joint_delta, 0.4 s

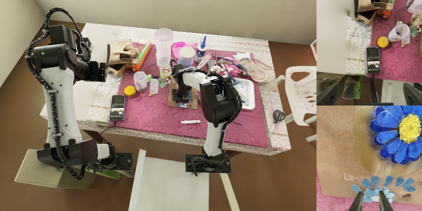R joints 20 112 72 -51 0 17, 321 -110 21, -1 -1 -100, 6 -100 1, 23. L joints 12 77 99 -85 7 10, 272 265 319, 46 -2 -89, -1 -100 2, 94. Camera -125 -1 847, 46 1 -89, 3 -100 0

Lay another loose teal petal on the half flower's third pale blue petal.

R526321475375500527499
